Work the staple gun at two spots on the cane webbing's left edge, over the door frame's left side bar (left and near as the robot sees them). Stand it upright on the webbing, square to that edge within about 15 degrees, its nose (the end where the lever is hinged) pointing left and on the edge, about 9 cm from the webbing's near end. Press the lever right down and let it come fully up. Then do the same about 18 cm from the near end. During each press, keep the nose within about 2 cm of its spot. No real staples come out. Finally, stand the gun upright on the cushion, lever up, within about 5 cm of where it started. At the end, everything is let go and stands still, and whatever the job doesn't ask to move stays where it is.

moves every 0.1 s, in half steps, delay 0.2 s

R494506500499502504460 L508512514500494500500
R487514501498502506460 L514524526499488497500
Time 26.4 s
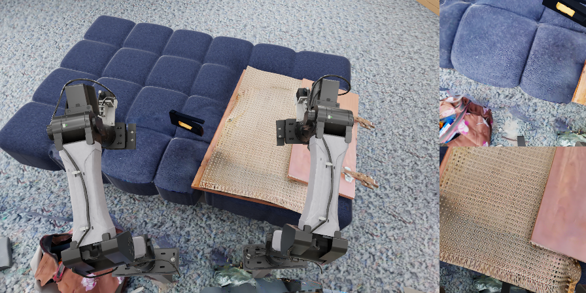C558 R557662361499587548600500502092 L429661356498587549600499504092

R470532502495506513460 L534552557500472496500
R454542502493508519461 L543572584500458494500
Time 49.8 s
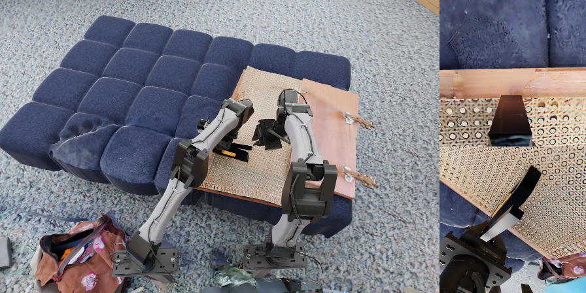C558 R533699378458587524524536410015 L501731395473596511534498594022

R502466448539454463500 L384368570525508507490
R509488469522472474500 L351384590523510506490
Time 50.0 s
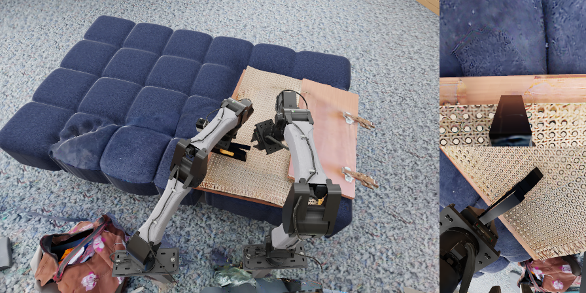C558 R531693373462587530542546422015 L499729395470595514535497594022

R510502485513486481500 L335404601521514508490
R510506491507494488500 L346438599516518508490
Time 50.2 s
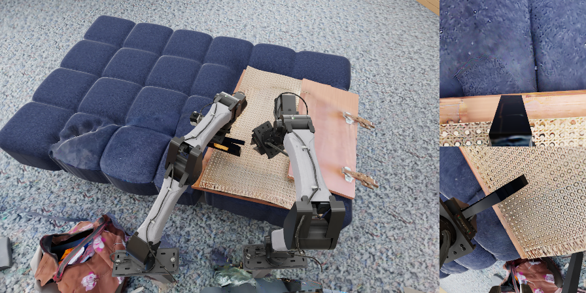C558 R531689369464587534554549431015 L490723400469594516536495593022

R507504492505496491500 L367468594512522507490
R507500494507498494500 L404486582511522504490
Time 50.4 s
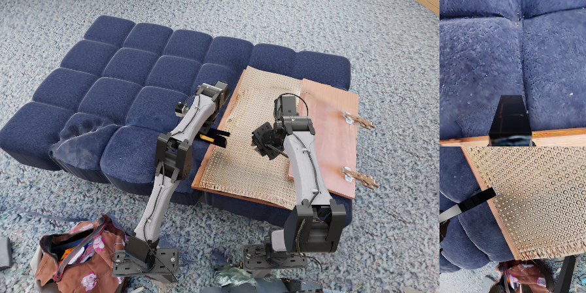C558 R531689368466588534558548434015 L476720407467593518536495593022

R507500494507500494500 L431506577512520502490
R504498495506500496500 L461524560508516501490
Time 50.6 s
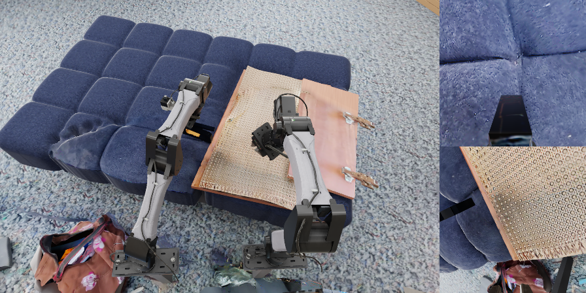C558 R532690368466588534559548435015 L463718413466592519538495592022

R502494501506500496500 L478534547506512500490
R500496506 L493522536507508498490
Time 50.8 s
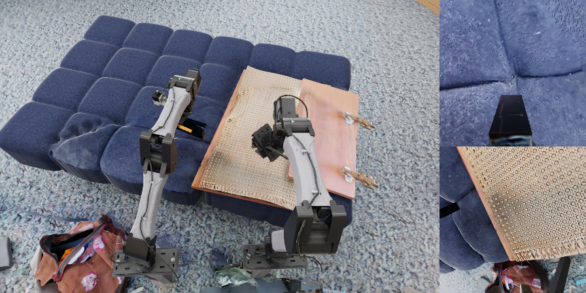C558 R532690367467588534560547435015 L456717417466592521541495591022

R500498506 L502502530511504498490
R500498506 L505494527511502498490
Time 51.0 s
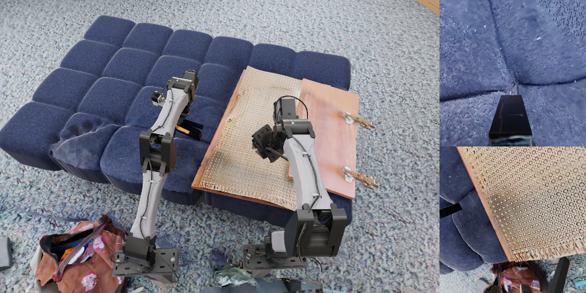C558 R532690366468588535560547435015 L455721418466592520544497590022

R500498506 L504496525511502498490
R500500504 L504496523510502497490
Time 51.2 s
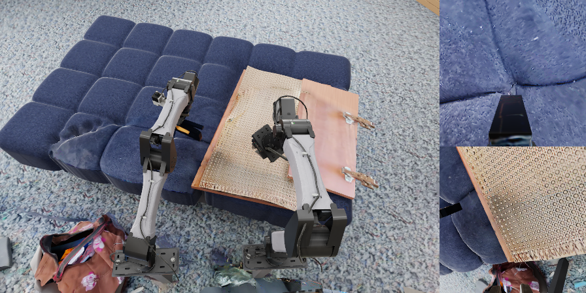C558 R532690366469588535561547436015 L455722419466592521545497589022

L503496520510500497490
L502496518508500496490
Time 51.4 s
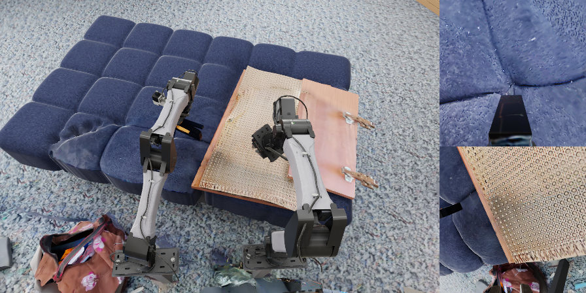C558 R532690367469588536561547436015 L455721420466592522545496589022

L501498513507500498490
L500498511
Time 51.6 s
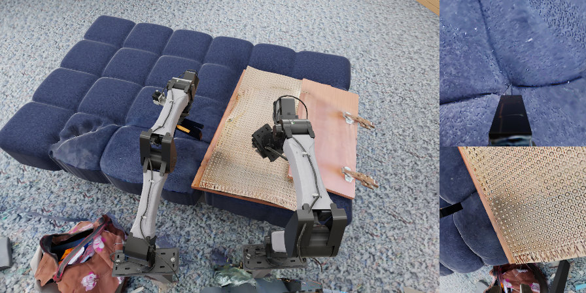C558 R532690367469588536561548436015 L455721420466591523545495589022

L500498506
hold
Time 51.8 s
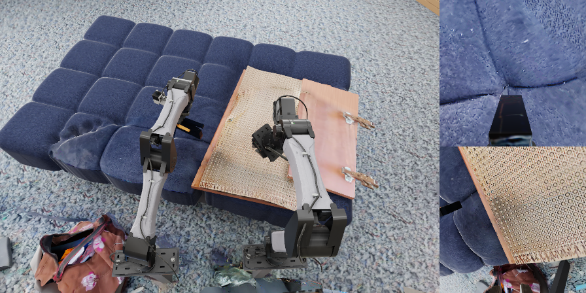C558 R532690367469588536561548436015 L455721421467591524546493589022

hold
L499500497
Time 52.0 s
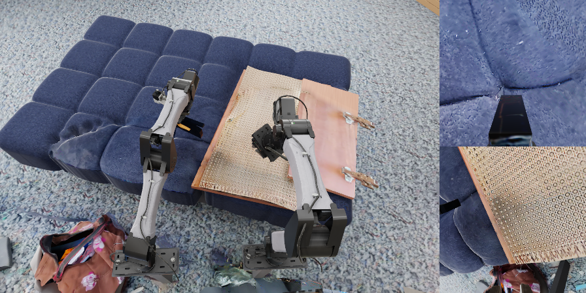C558 R532690367469588536561548436015 L455721422467591526546492589022

L499500497
hold
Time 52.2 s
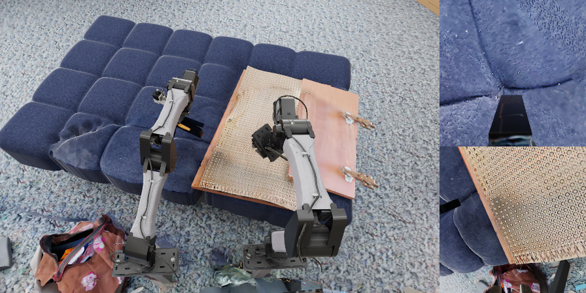C558 R532690367469588536561548436015 L455721422467591526546492589022

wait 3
L501504498
L501510498
L501524498496500500490
L500536500494500500490
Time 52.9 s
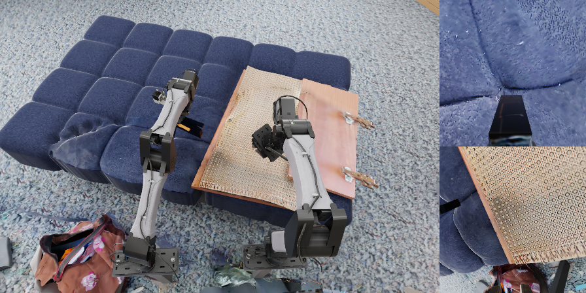C558 R532690367469588536561548436015 L455721422467591525545492589022

L500542504
L500554504492500499490
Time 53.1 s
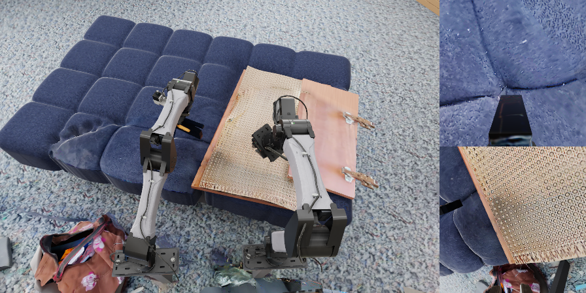C558 R532690367469588536561548436015 L455723422466591524546493589022

L502550507494500498490
L502546505
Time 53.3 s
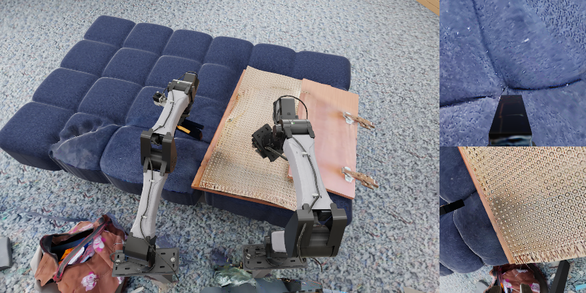C558 R532690367469588536561548436015 L455725422466591523545495589022

L504532501496500499540
L504530500496500500540
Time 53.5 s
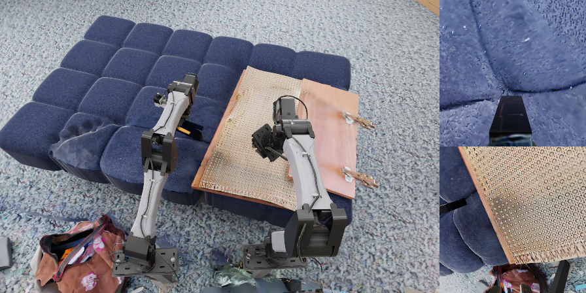C558 R532690367469588536561548436015 L454728422467592522545495589022

L504528500496500500540
L504530495494500500522
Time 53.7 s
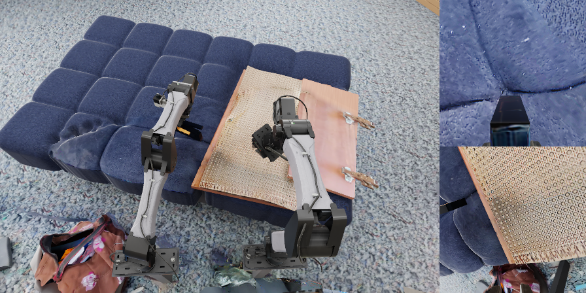C558 R532690367469588536561548436015 L454728423467592523545494589043

L506524489493500502528
L507514486493500502519
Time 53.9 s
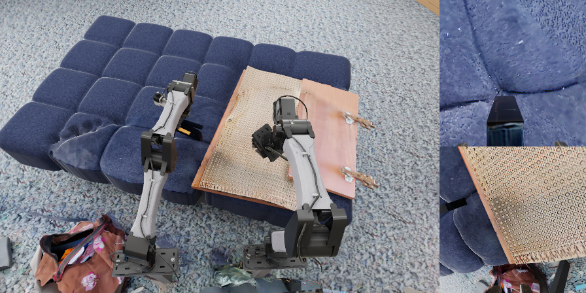C558 R532690367469588536561548436015 L455726424467591525545492589068

L513482481497500501508
L516452480502500501500
